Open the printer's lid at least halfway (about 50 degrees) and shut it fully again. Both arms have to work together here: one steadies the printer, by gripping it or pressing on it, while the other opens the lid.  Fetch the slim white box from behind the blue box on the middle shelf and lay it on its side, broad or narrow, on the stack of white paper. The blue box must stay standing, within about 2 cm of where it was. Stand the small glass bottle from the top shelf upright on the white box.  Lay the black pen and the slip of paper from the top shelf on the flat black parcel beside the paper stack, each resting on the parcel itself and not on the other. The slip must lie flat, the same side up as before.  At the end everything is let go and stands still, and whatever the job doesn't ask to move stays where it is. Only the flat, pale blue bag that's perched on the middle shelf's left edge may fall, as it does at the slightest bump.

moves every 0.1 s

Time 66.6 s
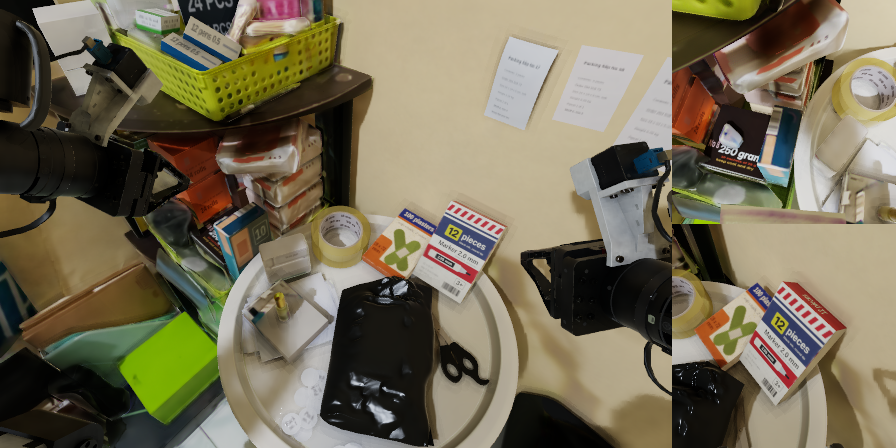C547 R557575312485557580598500519043 L453569333533567566588504452055

L535516486503506498500
L524511491502503498500
L522510493503502497500
L525509493503502497500
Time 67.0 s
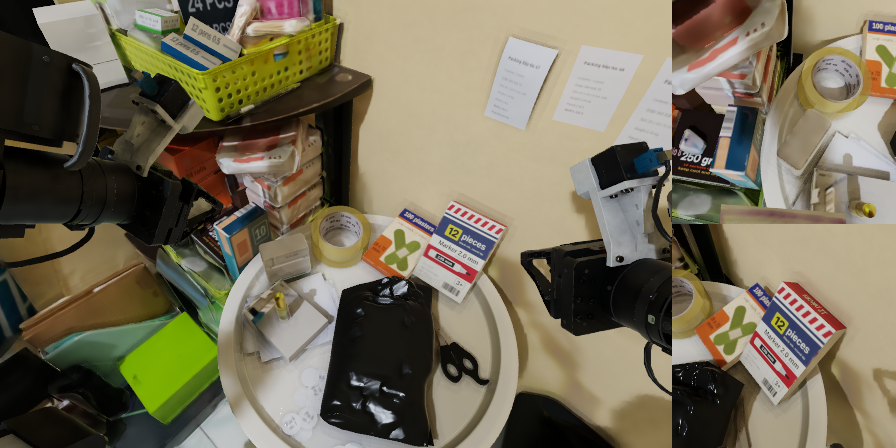C547 R557575312485557580598500519043 L463574329538568563583504445055

L533515487503505497500
L525510491503503497500
L523509493503502496500
L527508493504502496500
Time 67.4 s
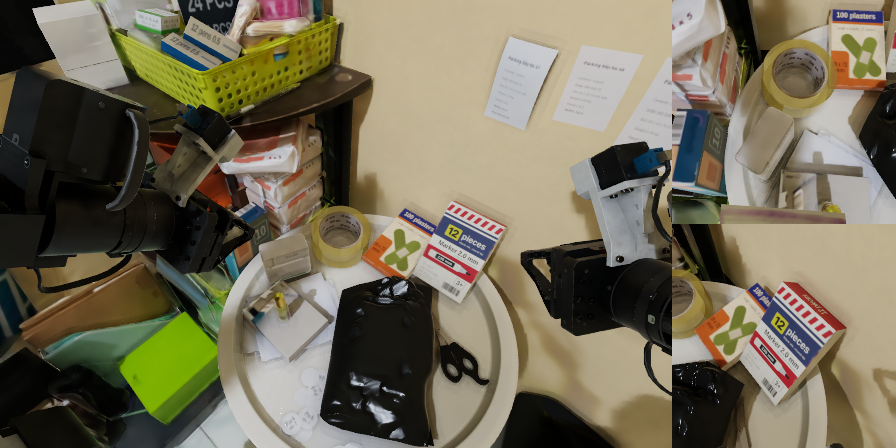C547 R557575312485557580598500519043 L472580324543567560578504438055

L535512489504505495500
L525509493503503496500
L524510495502501496500
L528511493502503496500
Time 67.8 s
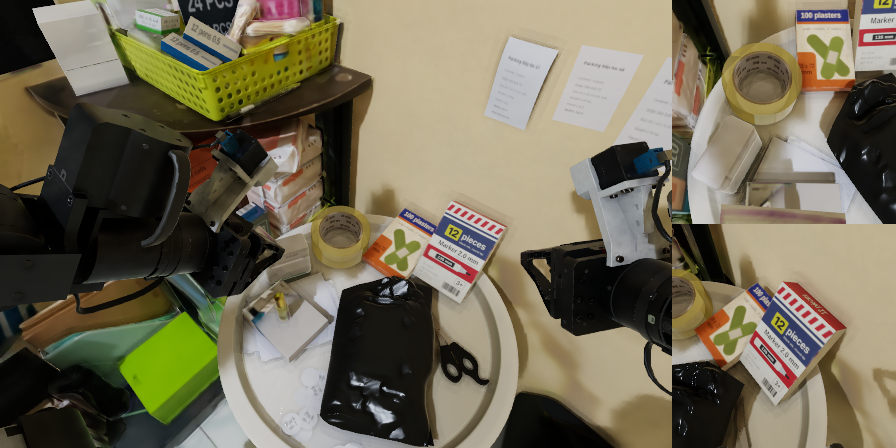C547 R557575312485557580598500519043 L481584320549566557574504432055

L536516487502506496500
L527513491501504497500
L528510493502503496500
L531509492503503495500
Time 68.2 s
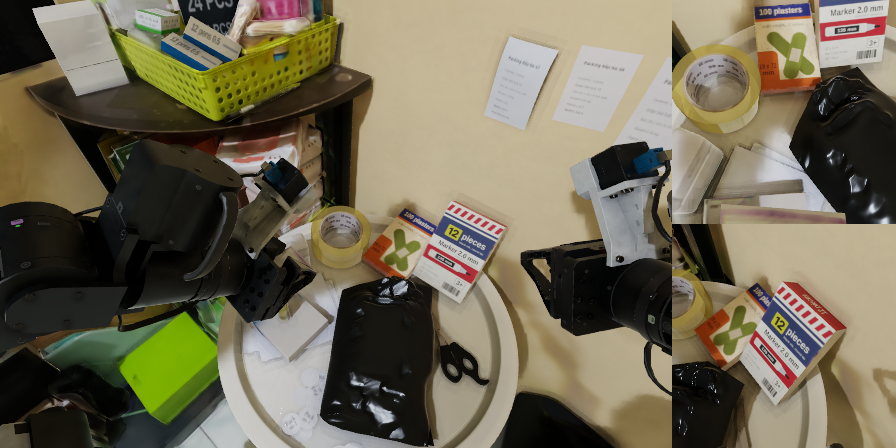C547 R557575312485557580598500519043 L491589316553566553568504426055

L538513487503506494500
L528511491502504495500
L528509493502503494500
L532507491502504494500
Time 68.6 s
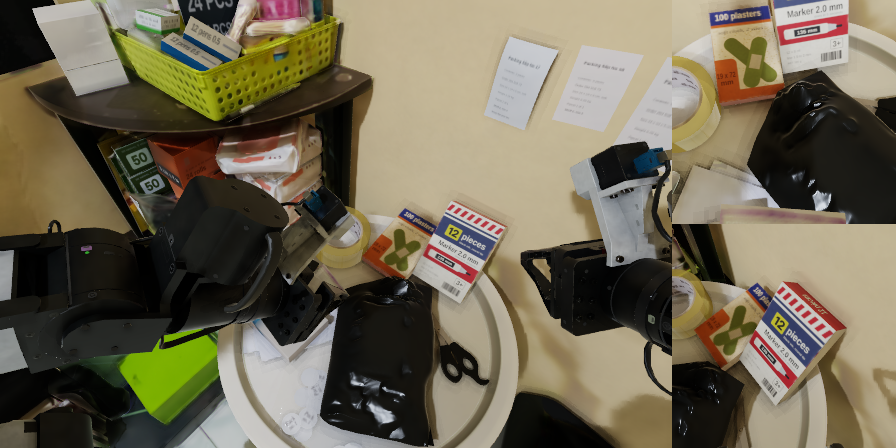C547 R557575312485557581598500519043 L501593312558565549562504421055

L539512486502506494500
L530510489501505495500
L528511490501504495500
L530512489501505494500
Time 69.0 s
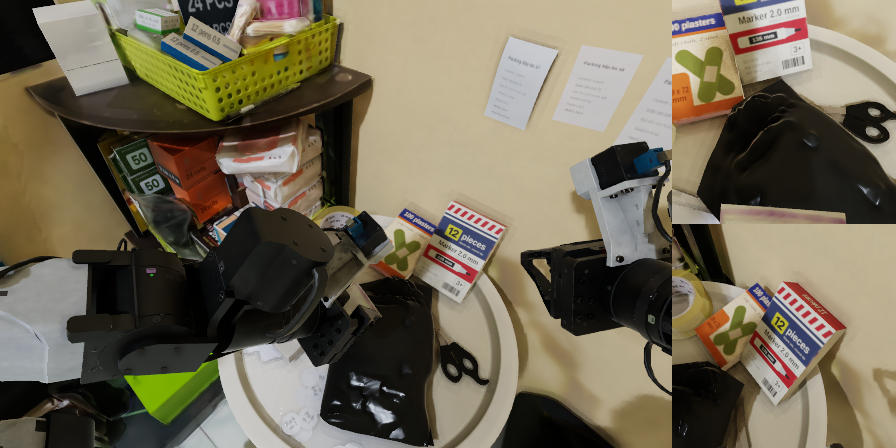C547 R557575312485557581598500519043 L511598308562564545556504417055

L534517485501507495500
L526528488501505496500
L517533492501503496500
L510527496501501496500
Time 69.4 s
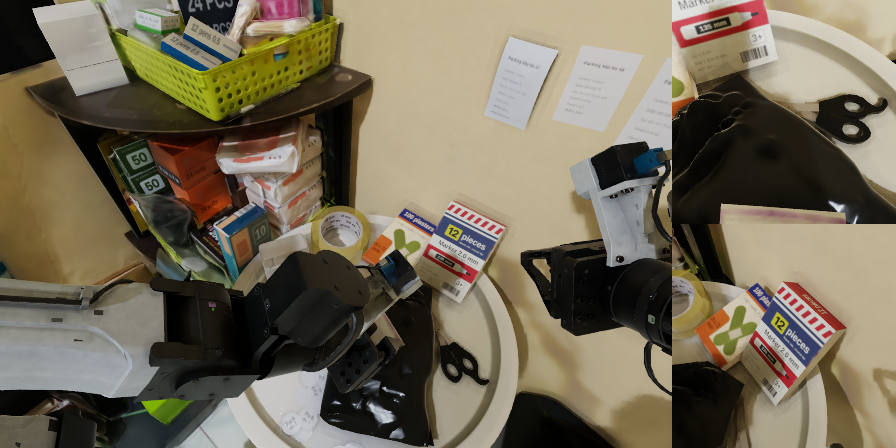C547 R557575312485557581598500519043 L517609304564565540550504414055

L505525498500500497500
L502523498500500498500
L499522498
L498521497500499500500
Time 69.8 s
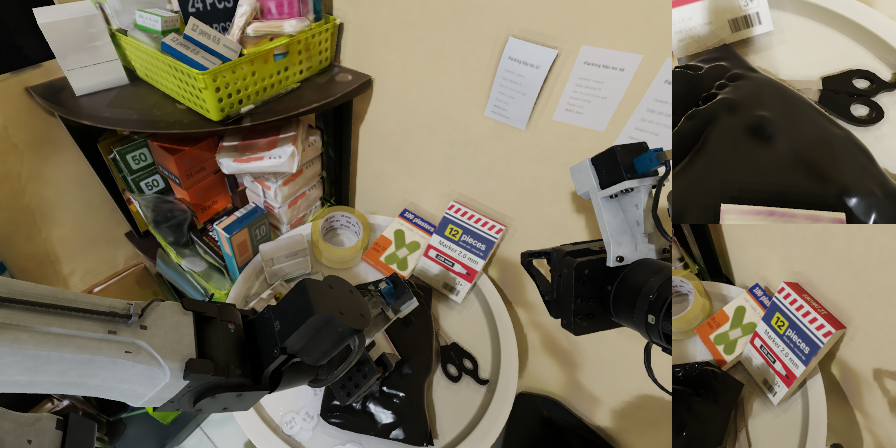C547 R557575312485557580598500519043 L517618304563567540550504413055

L500511498
L502503499
L501500500500499497518
L499501500500499498518
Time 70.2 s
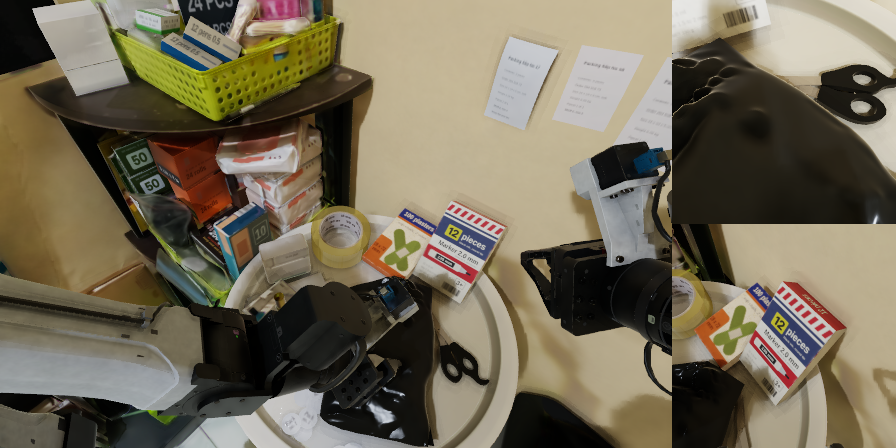C547 R557575312485557580598500519043 L517619303564566540550504413066

L498502499500499499511
L498502499
hold
hold
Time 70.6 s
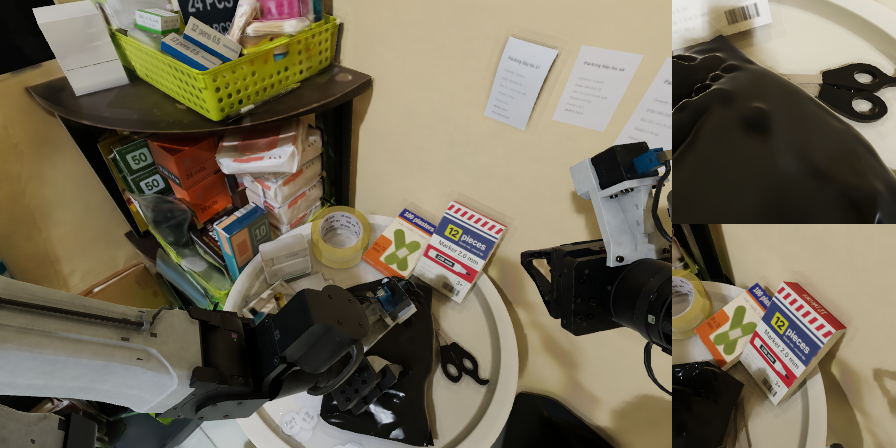C547 R557575312485557580598500519043 L517619303564566540550504414072

hold
hold
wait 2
L494489500499499503500
L488478501498499505500
